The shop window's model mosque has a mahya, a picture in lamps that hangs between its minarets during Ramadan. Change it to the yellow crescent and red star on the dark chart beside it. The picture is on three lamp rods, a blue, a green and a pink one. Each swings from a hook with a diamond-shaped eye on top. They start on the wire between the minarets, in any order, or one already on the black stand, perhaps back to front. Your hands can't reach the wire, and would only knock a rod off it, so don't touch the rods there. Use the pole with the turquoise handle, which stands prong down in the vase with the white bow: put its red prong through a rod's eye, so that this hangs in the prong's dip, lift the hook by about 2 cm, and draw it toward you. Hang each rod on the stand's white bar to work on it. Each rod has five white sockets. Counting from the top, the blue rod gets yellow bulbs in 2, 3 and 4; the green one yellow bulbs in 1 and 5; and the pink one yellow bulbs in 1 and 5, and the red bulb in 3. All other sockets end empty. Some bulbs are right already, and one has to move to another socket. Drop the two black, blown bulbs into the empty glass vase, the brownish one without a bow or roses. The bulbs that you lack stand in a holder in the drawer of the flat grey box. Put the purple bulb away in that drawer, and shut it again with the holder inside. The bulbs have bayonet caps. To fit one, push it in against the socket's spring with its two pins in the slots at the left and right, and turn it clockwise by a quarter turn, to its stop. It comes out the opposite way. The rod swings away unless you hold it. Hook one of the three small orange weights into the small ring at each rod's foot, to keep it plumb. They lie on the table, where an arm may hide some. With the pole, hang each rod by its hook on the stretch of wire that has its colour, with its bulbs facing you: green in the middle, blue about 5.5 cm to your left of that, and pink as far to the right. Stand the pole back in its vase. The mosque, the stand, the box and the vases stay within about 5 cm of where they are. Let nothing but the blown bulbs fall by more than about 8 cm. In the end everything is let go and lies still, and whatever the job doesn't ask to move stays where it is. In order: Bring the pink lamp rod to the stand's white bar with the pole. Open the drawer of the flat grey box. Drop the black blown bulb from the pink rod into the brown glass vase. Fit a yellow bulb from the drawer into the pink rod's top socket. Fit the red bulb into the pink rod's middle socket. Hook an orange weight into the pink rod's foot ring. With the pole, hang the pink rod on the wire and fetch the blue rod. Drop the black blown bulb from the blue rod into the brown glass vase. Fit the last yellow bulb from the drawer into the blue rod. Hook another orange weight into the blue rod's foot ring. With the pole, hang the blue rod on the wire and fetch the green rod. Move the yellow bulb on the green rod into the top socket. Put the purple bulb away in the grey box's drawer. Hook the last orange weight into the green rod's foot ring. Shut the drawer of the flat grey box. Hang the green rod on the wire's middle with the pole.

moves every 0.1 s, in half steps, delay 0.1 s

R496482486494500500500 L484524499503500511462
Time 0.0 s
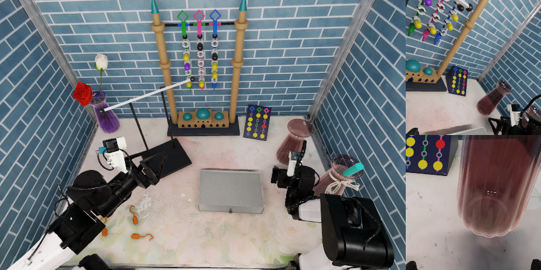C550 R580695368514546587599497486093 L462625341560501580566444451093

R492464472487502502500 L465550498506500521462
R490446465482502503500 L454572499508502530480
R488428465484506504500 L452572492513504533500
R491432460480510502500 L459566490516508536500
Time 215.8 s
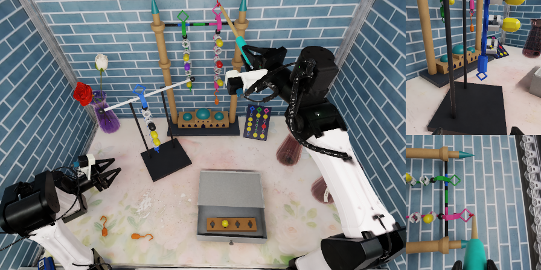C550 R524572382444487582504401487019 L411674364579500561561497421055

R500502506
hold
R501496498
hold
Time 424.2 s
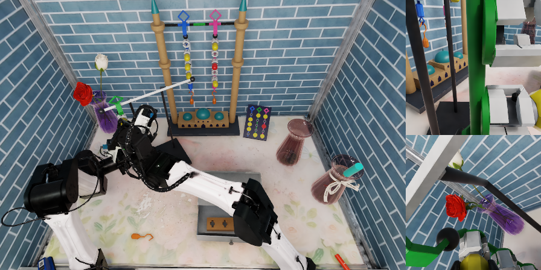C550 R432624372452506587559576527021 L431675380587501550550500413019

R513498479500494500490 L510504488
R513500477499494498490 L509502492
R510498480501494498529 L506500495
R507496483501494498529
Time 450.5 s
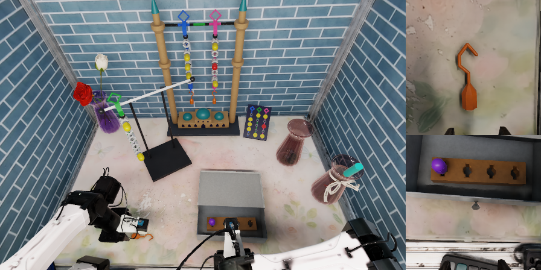C550 R515677286505586551600495499038 L429696307523597496490499400036

R477522501509514519500
R490530505509508511500
R495530509508504507500
R503530509510502503500
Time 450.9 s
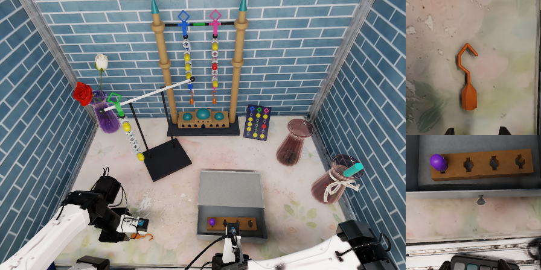C550 R513681284504586552600500492038 L429696307523597496490499400036

R501526511510500503500
R499520510510500503500
R497518510509500505500
R495512509507500504500
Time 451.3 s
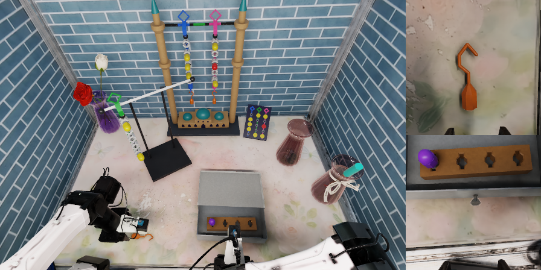C550 R515686285506585552600498491038 L429696307523597496490499400036

R499512510508498502500
R501512511508498500500
R503514509509498499500
R501510509508498500500
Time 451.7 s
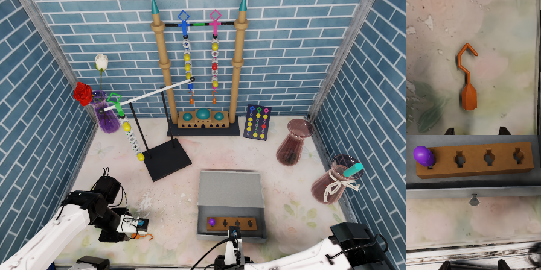C550 R515688285507585552600498491038 L429696307523597496490499400036

R499506510508498502500
R497500510507498504500
R497500510507498504500
R497498510507498504500
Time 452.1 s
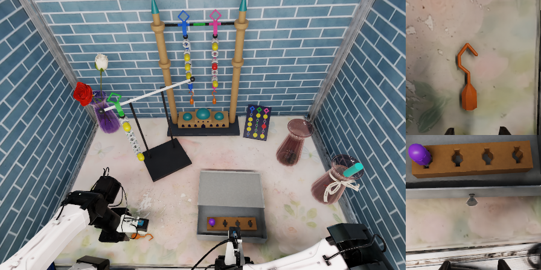C550 R516689285508585552600497491038 L429696307523597496490499400036

R497498510508498502500
R498496508507498504500
R496496505505500504500
R497498503
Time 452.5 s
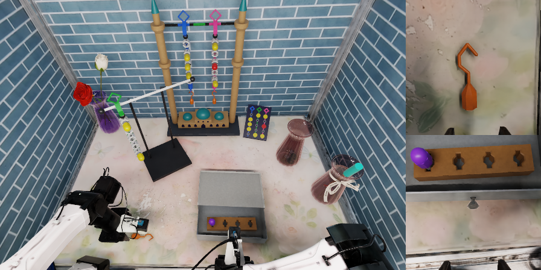C550 R516689286507584554600497491038 L429696307523597496490499400036

R498496501
hold
hold
hold
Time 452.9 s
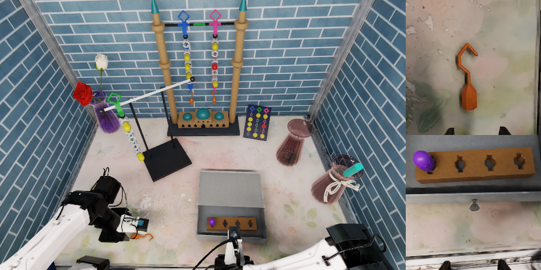C550 R515689286506583556600498491038 L429696307523597496490499400036

L507518517506498500500
L513536531511496497500
L515552527509496499500
L511562512
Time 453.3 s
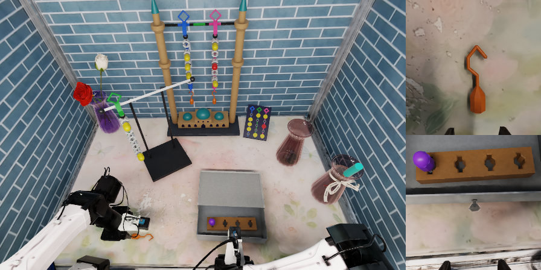C550 R515689286506583556600499491038 L430698310524597500491502400036

L509556505
L505550504502496501500
L501542498500498500500
L497542489495498503500
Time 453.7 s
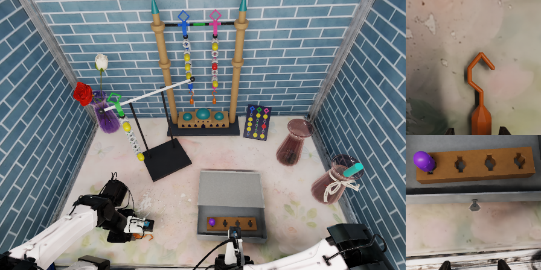C550 R515689286506583555600499491038 L431706310524597499492501400036

L496532486
L497520489
L499512491499500502494
L499512491498500501494
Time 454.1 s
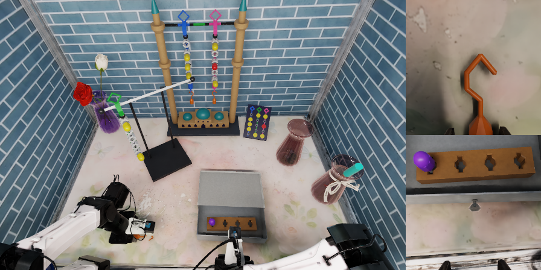C550 R515689286506583555600499491038 L431709310523597498492499400034

L497512489498500501488
L495512488498500501488
L497508489498500501488
L497504495499500502489
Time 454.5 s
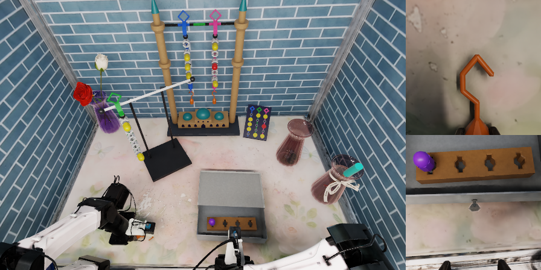C550 R515689286506583556600499491038 L431710309523597497492499400019

L499502498500500500490
L499502498500500500494
L499502498500500500494
L500478492496498501494
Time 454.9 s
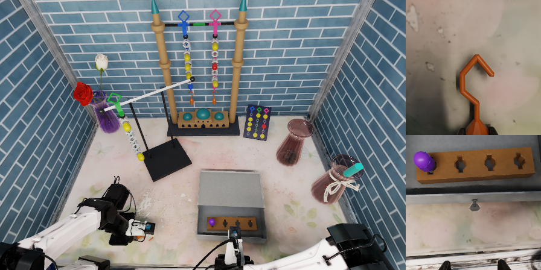C550 R515689286506583555600499491038 L431710309523597497492499400017

L500454485492496500504
L507438504498488493500
L515430527508482486500
L517446539511472478500
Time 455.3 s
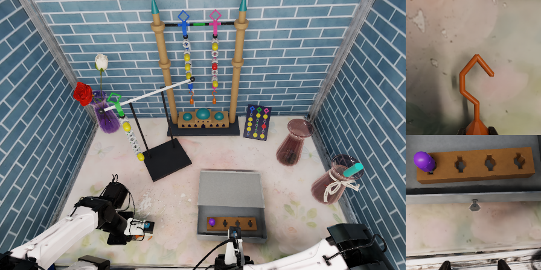C550 R515689286506583555600499491038 L431705309524597498494500400017

L517460539510464474500
L518468543511458470500
L521472548512456468500
L520476552515454465500
